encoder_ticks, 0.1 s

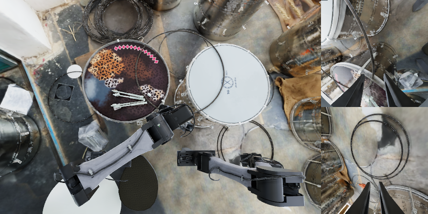R joints -94 109 36 9 -3 79, -11 -571 237, 3 -44 -90, -10 89 -44, 20. L joints -58 92 84 -65 -13 53, 222 -47 480, 34 -12 -93, -88 31 -36, 45. Camera 148 4 1110, 17 -5 -99, 0 -100 5
973,3290,2463,2151,2014,2952,20,1385,3098,3009,1311,1904,2649,45

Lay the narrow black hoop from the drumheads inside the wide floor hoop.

973,3276,2457,2109,2007,2957,19,1383,3102,3011,1309,1900,2649,44
